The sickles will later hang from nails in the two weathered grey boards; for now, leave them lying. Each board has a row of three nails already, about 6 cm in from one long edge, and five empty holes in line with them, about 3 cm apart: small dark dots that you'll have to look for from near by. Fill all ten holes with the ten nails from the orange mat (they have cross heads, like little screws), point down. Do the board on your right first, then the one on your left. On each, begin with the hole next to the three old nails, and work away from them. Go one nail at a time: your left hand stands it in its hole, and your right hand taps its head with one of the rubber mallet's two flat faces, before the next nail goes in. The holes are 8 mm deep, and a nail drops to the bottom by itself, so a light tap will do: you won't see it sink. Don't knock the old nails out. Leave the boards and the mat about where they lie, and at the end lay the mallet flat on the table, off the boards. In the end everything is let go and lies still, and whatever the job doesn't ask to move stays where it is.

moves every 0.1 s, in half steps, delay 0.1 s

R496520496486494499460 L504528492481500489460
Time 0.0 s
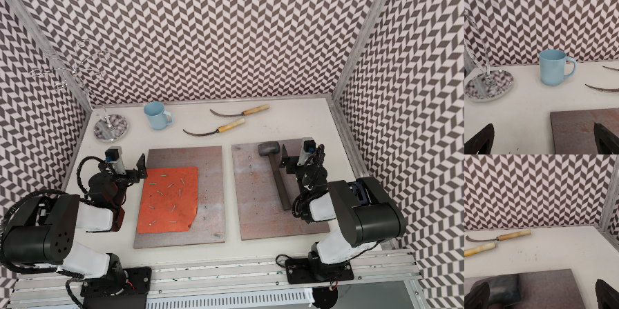C556 R554675377497508600600499503095 L407678370501514599600502499095

R490540493472490496460 L509556484463500476460
R487548489462486496461 L513550479454500463460
R487550489458484498481 L517532477454498455461
R487546489456480500490 L523514477453496449470
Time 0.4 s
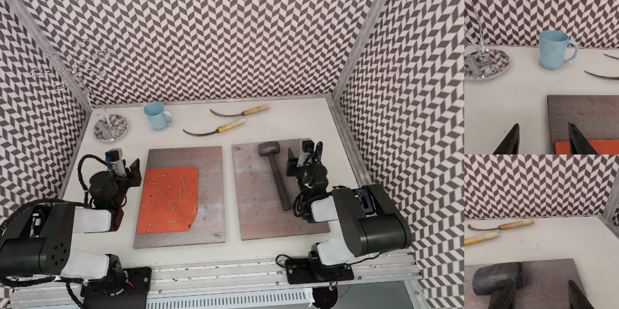C556 R553679376494521598600499507036 L407683367502531595599489501027

R485544487454478501500 L527514475447494443489
R483542483450476503500 L528520471439488439500
R479540479448474507500 L532524466434486434500
R477540475441472511500 L534526462430480432500
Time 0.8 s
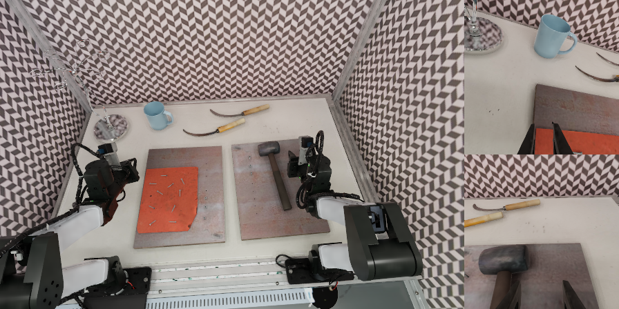C556 R552682375485539591599503515036 L410681366508549587593464512017

R474542470439472515500 L536522458430478432500
R472540468435470520500 L536522458427472436500
R470538464432470526500 L534524456425468438500
R472538466430472532500 L534530458423464442500
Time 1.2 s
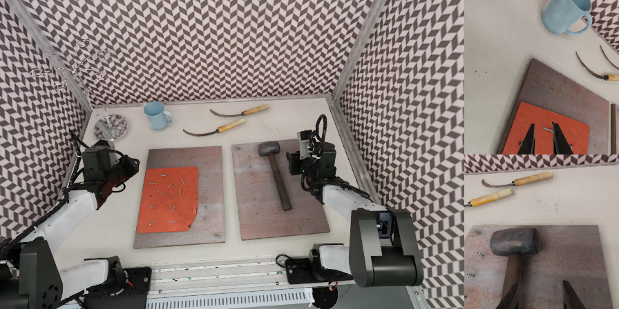C556 R550684374472559576596515524036 L414681364516570570575445537017

R468540462430474538500 L535532454423460444500
R470536464432478542500 L535532454423458448500
R472530468435482544500 L535528454423454450500
R475522473444486543500 L534528458422452454500
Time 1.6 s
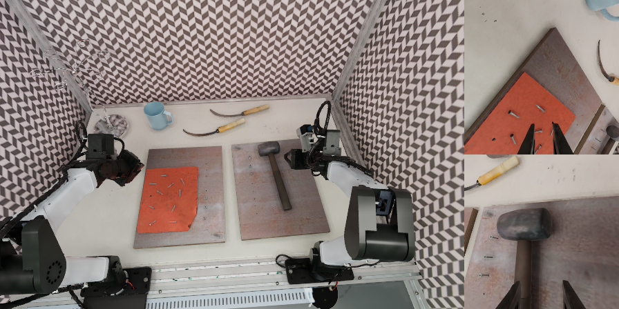C556 R548689374456573552590538523036 L417685361523585547550448569017

R477518475452488541500 L534528456420450458500
R479514479460492536500 L534528458422448464500
R485510485468494530500 L534530458422448468500
R487502487479494521500 L530528462427452474500
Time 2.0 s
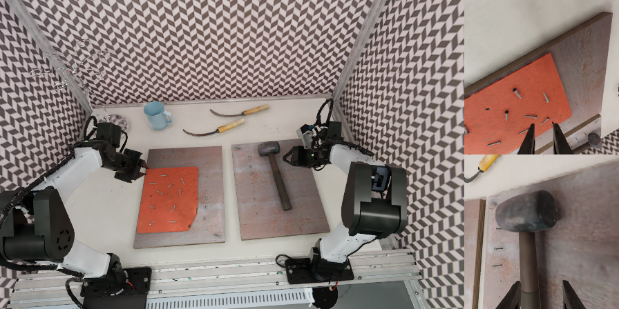C556 R547693373444574537582555515036 L421690359531593522523470593017

R489496487487496515500 L528526467433456478500
R489492487493496512500 L522518471447468485500
R490492491495496510500 L519512475459476490500
R492494492495496510500 L515502475470486492500
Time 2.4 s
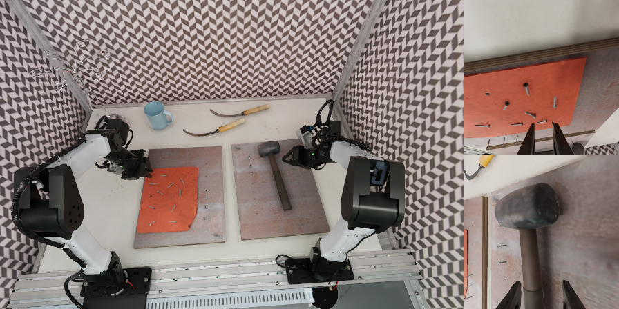C556 R547693372441573534580558513036 L424694358535594506505492600017

R492494492496496508500 L511498477478490493500
R494494496496498508500 L509496478484494495500
R496496498 L509496480486496495500
L507496480488498495500
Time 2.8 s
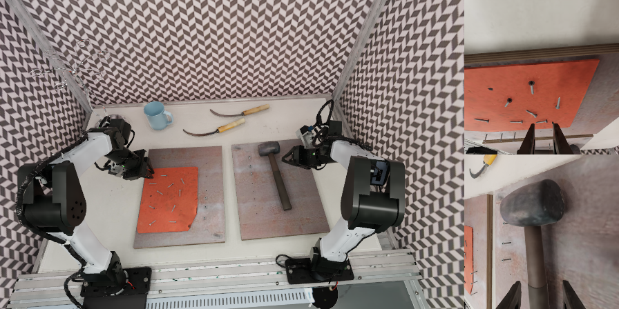C556 R546692372438572532578561513036 L424695358536593503501496600017

L507496482488498495500
L507498484490500497500
L505498488492500498500
L502500492
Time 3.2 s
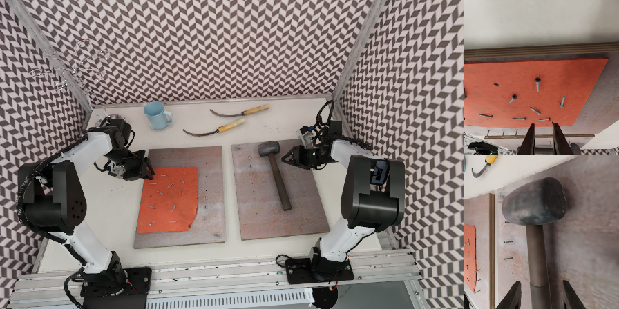C556 R546692371438572531577562513036 L425694356537593500501500600017

L502500496
hold
hold
hold
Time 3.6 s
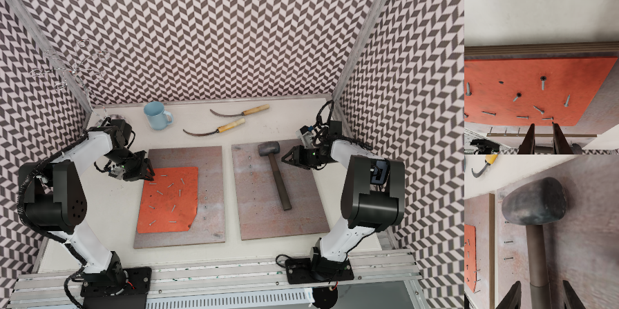C556 R546692371438572531577562513036 L425694355538593498501502600017

R486508507502498498500 L494510502
R471516512 L488520501
R457526520502496498500 L482534501
R445534521 L476544499
R451540521 L472550496
R461542522 L472548498502504500500
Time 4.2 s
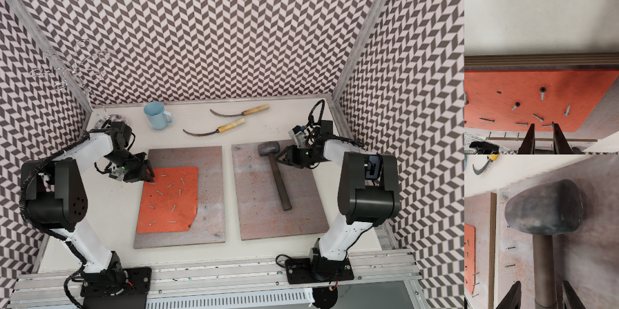C556 R538696374436571529576562517036 L423699355538593497500503600017

R473540517498504496500 L478538501504506500500
R479536511498506496500 L482530501504506500500
R488528505498506496500 L488522499504504500500
R492520504500504496500 L490520497
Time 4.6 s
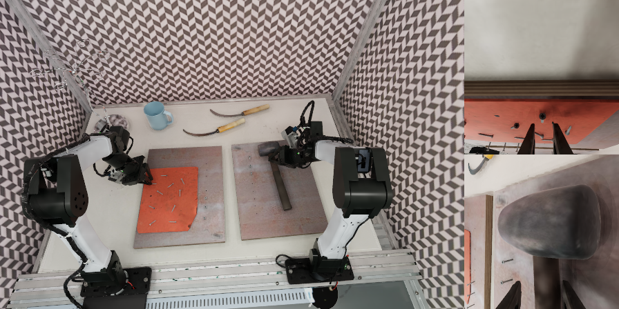C556 R534700377436571530576562516036 L421703356538593497501502600017

R496516500 L492516496
R496518496 L492514496
R496516494 L492512496
R496516494496504496500 L492512494
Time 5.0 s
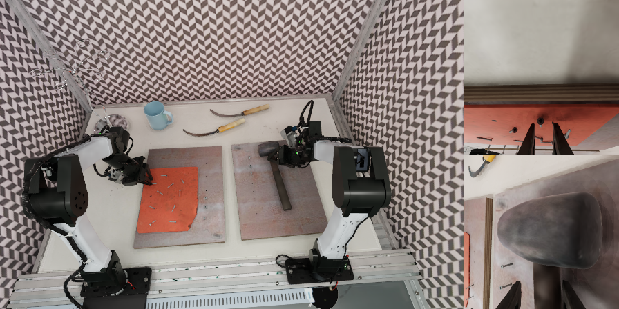C556 R534700378436570531576562517036 L421703356538593498502502600017

R496516494496504496500 L494512494
R496514494 L494510494
R500508496 L494508496
R502504498 L496504498
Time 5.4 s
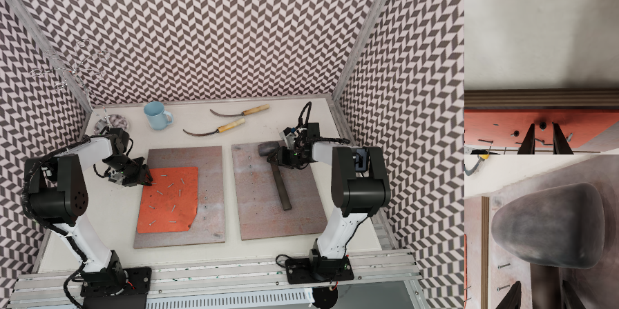C556 R534702377437572530578561515036 L420704355538593498502502600017

L498504500
hold
hold
hold
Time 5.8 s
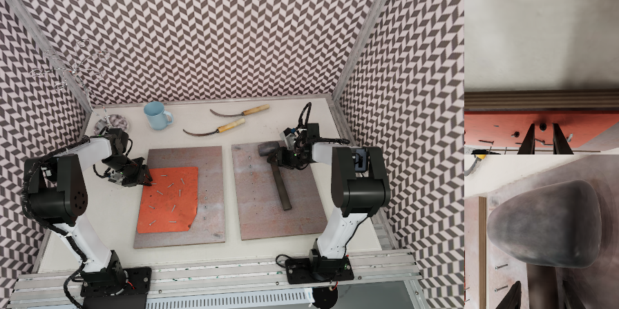C556 R534702377438572531578561514036 L420704355538592498502501600016

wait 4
R498498500500498500464 L498502498500500502484
R498498500500498500464 L498502500500500502484
R498496500500498502476 L500500492
R498498500500498500476 L501500490
